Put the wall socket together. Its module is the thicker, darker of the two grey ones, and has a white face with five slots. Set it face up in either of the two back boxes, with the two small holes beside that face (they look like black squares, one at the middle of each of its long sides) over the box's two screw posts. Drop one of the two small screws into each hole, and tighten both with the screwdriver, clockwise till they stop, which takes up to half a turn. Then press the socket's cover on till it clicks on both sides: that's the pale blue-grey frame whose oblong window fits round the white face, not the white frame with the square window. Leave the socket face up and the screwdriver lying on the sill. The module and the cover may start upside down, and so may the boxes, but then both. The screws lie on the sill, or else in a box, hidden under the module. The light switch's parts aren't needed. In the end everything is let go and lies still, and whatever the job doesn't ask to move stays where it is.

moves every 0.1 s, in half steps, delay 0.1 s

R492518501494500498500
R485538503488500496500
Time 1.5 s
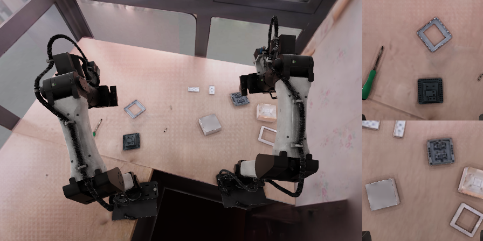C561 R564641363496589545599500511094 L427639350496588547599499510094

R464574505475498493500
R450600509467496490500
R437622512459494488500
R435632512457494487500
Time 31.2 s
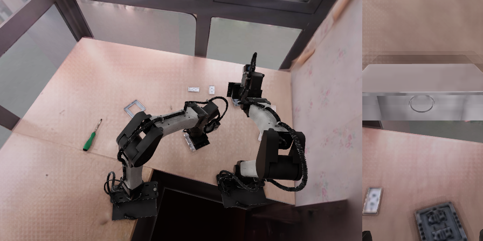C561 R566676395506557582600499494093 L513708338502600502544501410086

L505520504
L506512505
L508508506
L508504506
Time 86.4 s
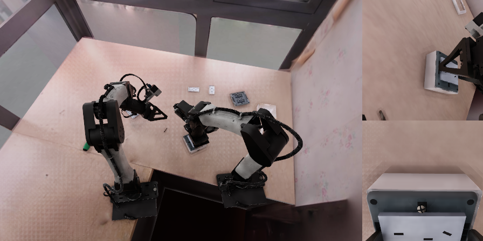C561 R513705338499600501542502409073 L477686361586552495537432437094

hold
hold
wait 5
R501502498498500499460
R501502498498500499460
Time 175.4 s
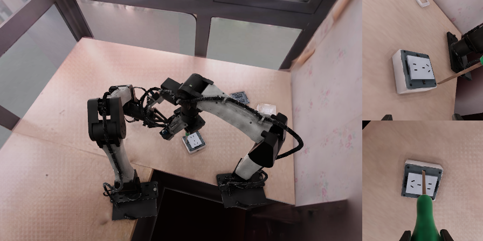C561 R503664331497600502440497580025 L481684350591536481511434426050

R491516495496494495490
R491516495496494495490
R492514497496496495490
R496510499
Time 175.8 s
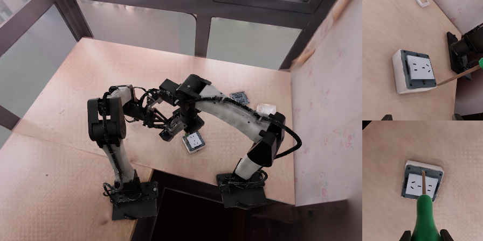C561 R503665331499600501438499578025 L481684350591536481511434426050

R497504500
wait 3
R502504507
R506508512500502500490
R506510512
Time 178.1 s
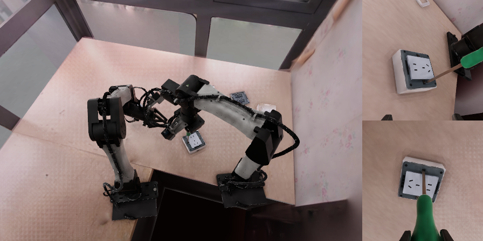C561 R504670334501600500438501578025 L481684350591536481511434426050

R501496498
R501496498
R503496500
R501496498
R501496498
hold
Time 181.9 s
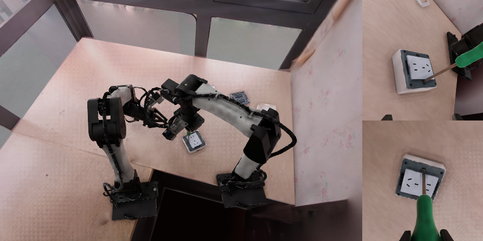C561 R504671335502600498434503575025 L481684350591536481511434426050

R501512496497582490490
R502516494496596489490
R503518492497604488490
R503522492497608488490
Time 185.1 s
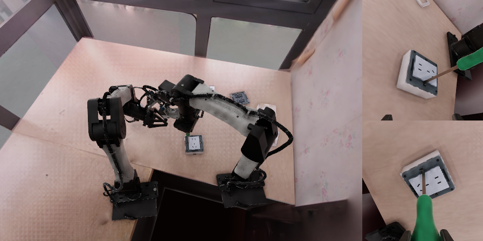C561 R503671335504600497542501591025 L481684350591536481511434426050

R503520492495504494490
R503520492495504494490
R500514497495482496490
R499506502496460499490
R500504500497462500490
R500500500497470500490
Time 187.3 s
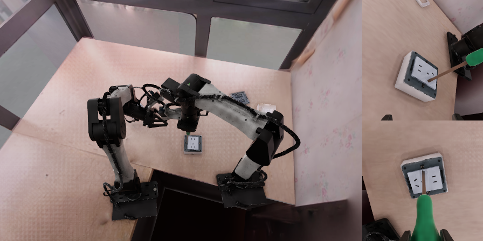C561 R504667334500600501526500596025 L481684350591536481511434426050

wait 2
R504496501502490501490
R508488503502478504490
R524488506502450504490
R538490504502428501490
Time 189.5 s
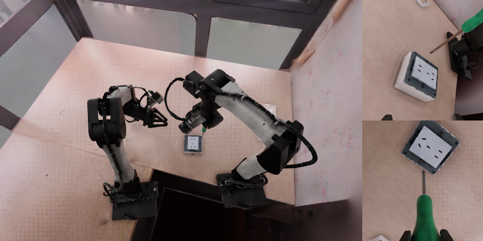C561 R520666336500600500446500584025 L481684350591536481511434426050

hold
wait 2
R496504499502494501490
R491508495502490501490
R491508495502490501490
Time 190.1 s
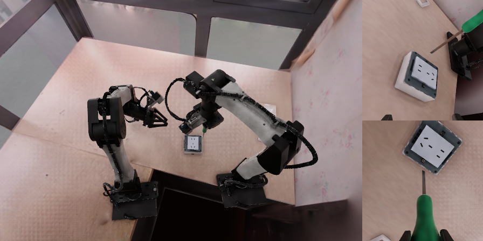C561 R521666336501600499446501584025 L481684350591536481511434426050

R486508499503488502490
R481510498503484502490
R479508501505486504490
R478510503506484505490
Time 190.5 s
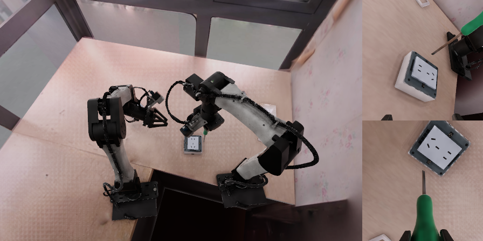C561 R521668334503600497442504581025 L481684350591536481511434426050

R475510506505484506490
R475508506507486508490
R475504509507488508490
R477502510507492508490
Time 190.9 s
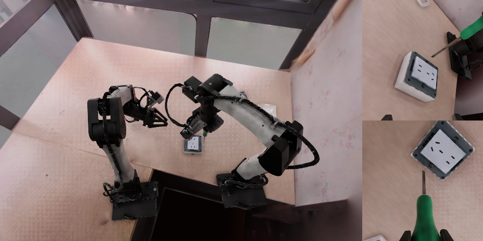C561 R521669333503600497438504579025 L481684350591536481511434426050

R480500510507494508490
R480500510505494506490
R480500510505494506490
R481500508506496505490
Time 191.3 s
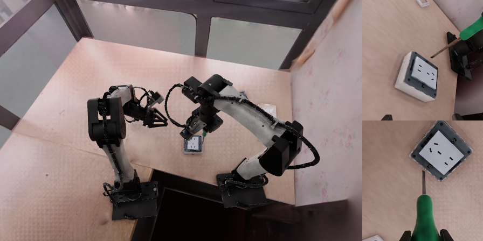C561 R520669334502600499437502578025 L481684350591536481511434426050

R488500506
R492500504
R498500503
hold
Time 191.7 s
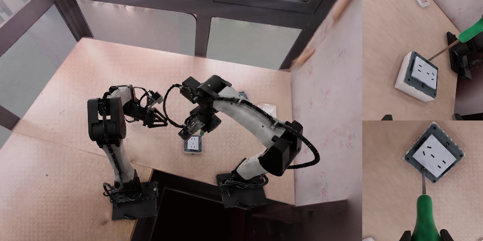C561 R518669334500600501436499577025 L481684350591536481511434426050

hold
hold
R500500500
R498500499500498500490
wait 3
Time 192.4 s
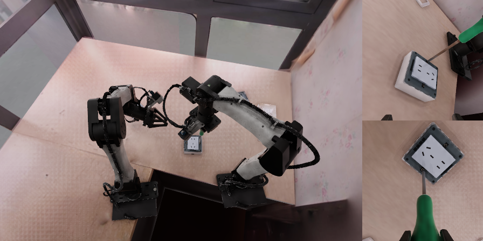C561 R518669334500600501435499576025 L481684350591536481511434426050

hold
R498500499
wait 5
R500502500
R499504502498500499490
R499508502497500498490
R498510503495500496490
R498512503494500495490
R498516503495500494490
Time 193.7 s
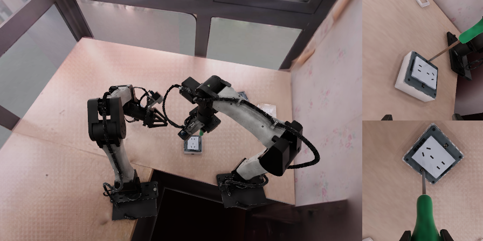C561 R518669334500600500435500576025 L481684350591536481511434426050

R498512503494500495490
R499508502
R499508502
R499506502
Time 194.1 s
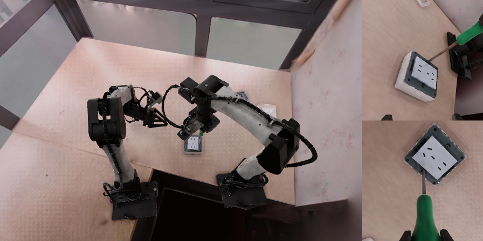C561 R518670334501600499435501576025 L481684350591536481511434426050

R499506502
R499504502
hold
hold
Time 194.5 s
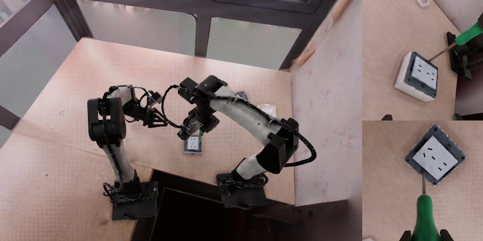C561 R517671335502600499435502576025 L481684350591536481511434426050

hold
hold
hold
hold
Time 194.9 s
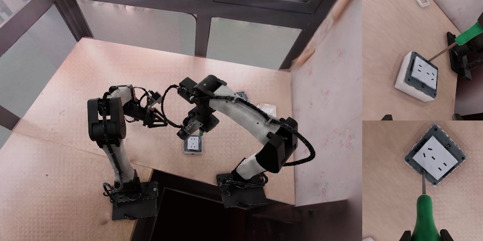C561 R517671335502600498435503576025 L481684350591536481511434426050

hold
R501504498500536497490
R502506497501572496490
R502508497499604494490
R502510497499622492490
R502510497499632492490
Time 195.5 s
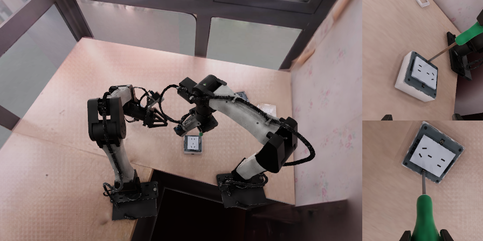C561 R517671335503600498466503594025 L481684350591536481511434426050

R501512496500636490490
R501512496500638490490
R499514494500638490490
R499516494501638488490
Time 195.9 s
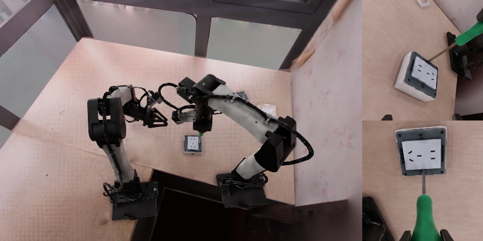C561 R517671335503600496527503596025 L481684350591536481511434426050

R499516494501636488490
R499514494503636490490
R499516494503638490490
R499518494504638488490
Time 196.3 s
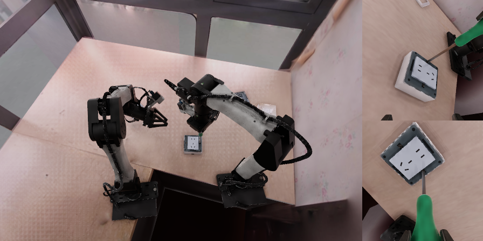C561 R517671334504600496573500568025 L481684350591536481511434426050

R499518494504638488490
R501518496503602490490
R502518497500566490490
R501518498499538492490
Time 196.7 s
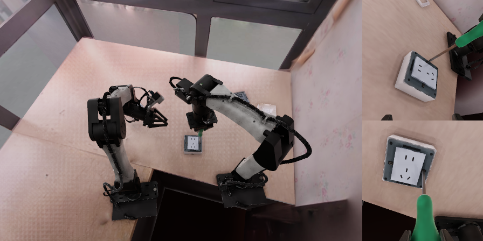C561 R516671334504600495598497517025 L481684350591536481511434426050

R502518497498522493490
R504518498498516493490
R504518498498512493490
R504518498498510493490
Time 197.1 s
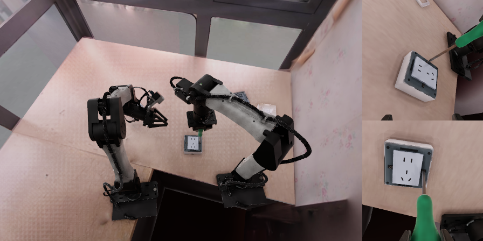C561 R516671334504600495599497511025 L481684350591536481511434426050

R504518498498508493490
R504518498496508495490
R504518498496508495490
R504518498496508495490
R502518497496508495490
R502518497496508495490
R502518497499532494490
R502518497501558493490
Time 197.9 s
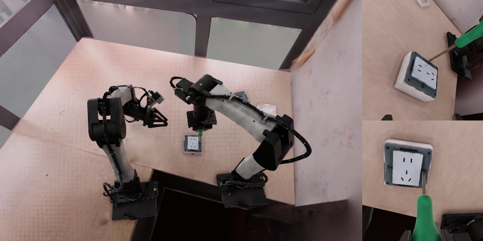C561 R516671334504600495600496509025 L481684350591536481511434426050

R501518498502580491490
R501518498502592491490
R501518498502570491490
R502518497501546493490
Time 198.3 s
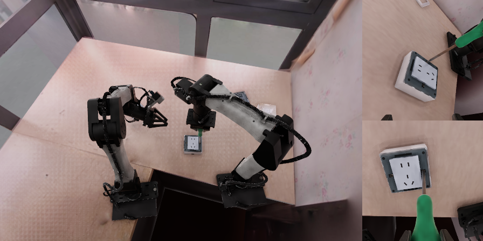C561 R516671334504600495597495475025 L481684350591536481511434426050

R502518497499528494490
R504518498499518494490
R504518498499512494490
R504518498499510494490
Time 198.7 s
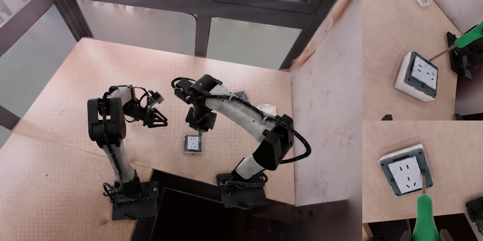C561 R516671334504600495594495467025 L481684350591536481511434426050

R504518498499508494490
R504518498499508494490
R504518498499508494490
R504518498499508494490
R504518498498508493490
R504518498499508494490
R504518498499506494490
R504518498499532494490
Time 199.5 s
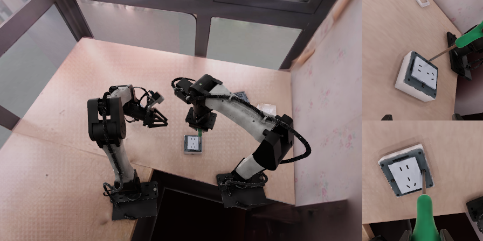C561 R516671334504600495594495466025 L481684350591536481511434426050

R501518498501558493490
R500518500503580492490
R502518501503592492490
R502518501503572492490
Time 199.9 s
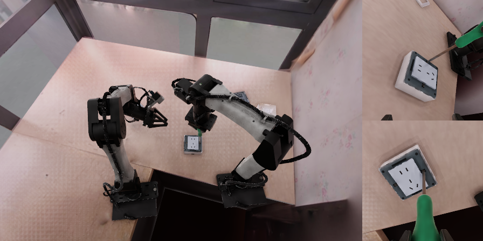C561 R516671334503600495581495442025 L481684350591536481511434426050

R503518500501548493490
R503518500499528494490
R503518500499518494490
R503518500499514494490
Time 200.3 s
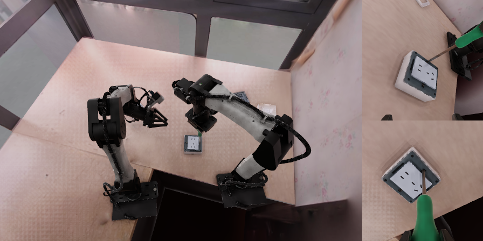C561 R516671334503600496571494430025 L481684350591536481511434426050

R503518500499512494490
R503518500499510494490
R503518500499510494490
R503518500499510494490
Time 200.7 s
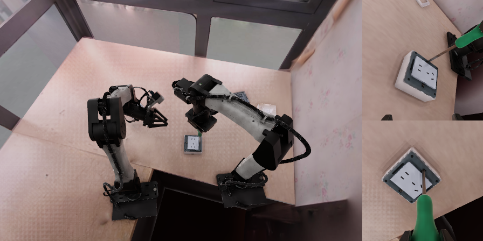C561 R516671334503600496570494429025 L481684350591536481511434426050

R503518500499510494490
R503518500499510494490
R503518500499508494490
R503518500499508494490
R503518500501534496490
R503518502502558494490
R503518502503580492490
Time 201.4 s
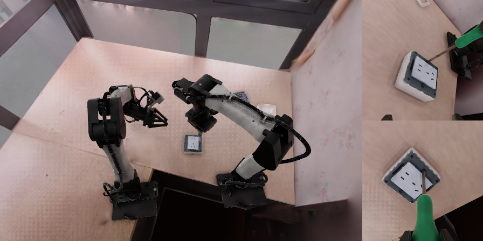C561 R516671334503600496567495426025 L481684350591536481511434426050

R503518502503592492490
R503518502502572494490
R503518502502550494490
R502518501501530496490
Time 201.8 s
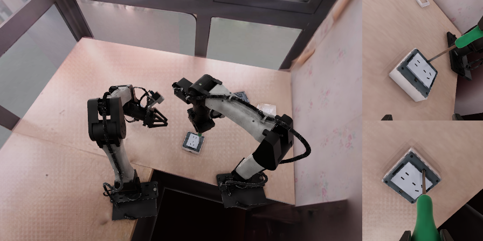C561 R515671334503600496540495409025 L481684350591536481511434426050

R503518500499522494490
R504518501499518494490
R504518501499516494490
R503518500499514494490
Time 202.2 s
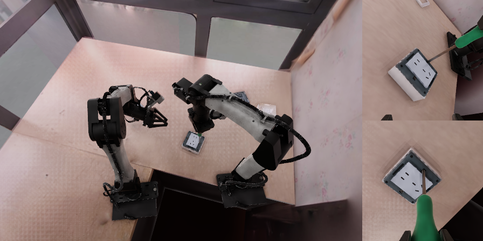C561 R515671334503600496535495407025 L481684350591536481511434426050

R503518500499512494490
R503518500499512494490
R503518500499512494490
R503518500499512494490
R503518500499512494490
R503518500499512494490
R502512501497486498490
R499506502496460499490
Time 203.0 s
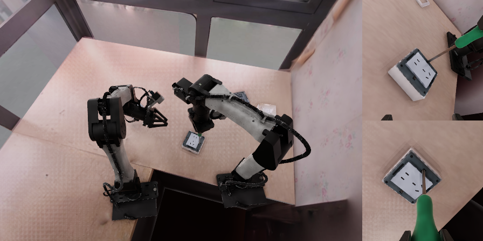C561 R515671334503600496535495406025 L481684350591536481511434426050

R500502500497460500490
R500500500499472502490
R503496500500486503490
R504490498502492504490
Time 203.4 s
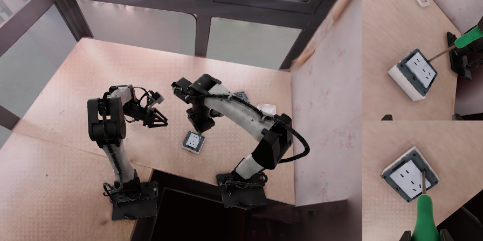C561 R515671335504600495548494413025 L481684350591536481511434426050

R505486496505496506490
R505480496507498508490
R506474495508500509490
R508470493510500513490
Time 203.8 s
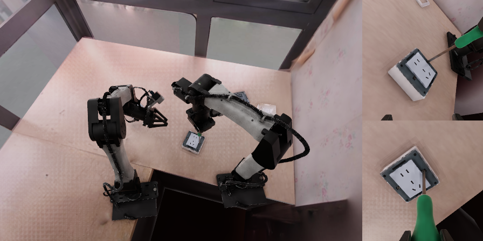C561 R515671335503600496551494414025 L481684350591536481511434426050

R508470493509502512490
R506474495510502510490
R505482496507502508490
R505484496505502506490
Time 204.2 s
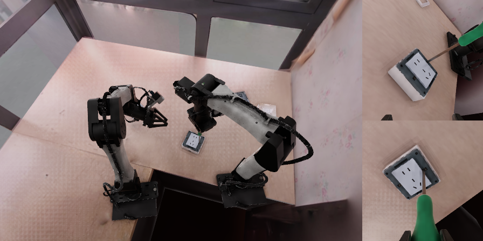C561 R516669334501600498551497414025 L481684350591536481511434426050

R505484496505502506490
R505484496505502506490
R505486496505502506490
R504490498
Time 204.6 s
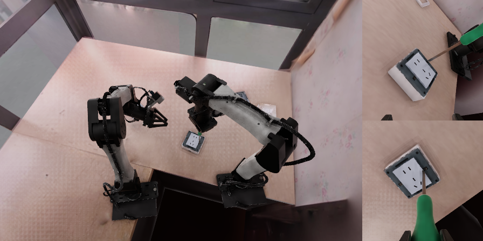C561 R516668334500600499551500414025 L481684350591536481511434426050

hold
hold
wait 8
R495482504507498508490 L478498498493498512500
R489460507518494516490 L457496497486496525500
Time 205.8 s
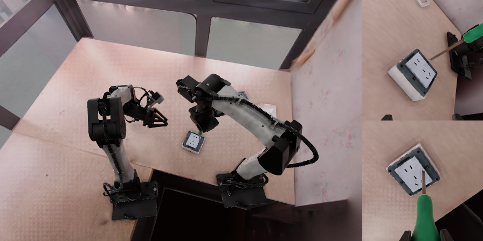C561 R516667334498600500551501414025 L481684350591536481511434426050

R460454512529472525490 L422488503481490541500
R428450518541452532490 L391474509478482554500
R388464520547424531490 L365460517478470567500
R360478523554404529490 L351452516477460576500
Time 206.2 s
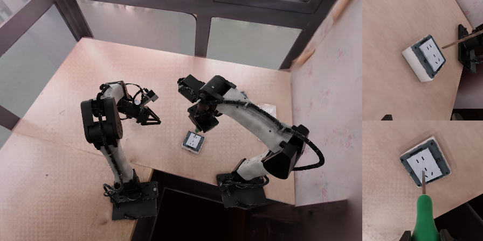C561 R510663334486599510563516424025 L467682354583553486531433432050

R338486526562390525490 L344452518477446578500
R325492529568382523490 L338452519479434580500
R311494531578376520490 L336452522481420576500
R303488532587374522490 L331450528487412576500
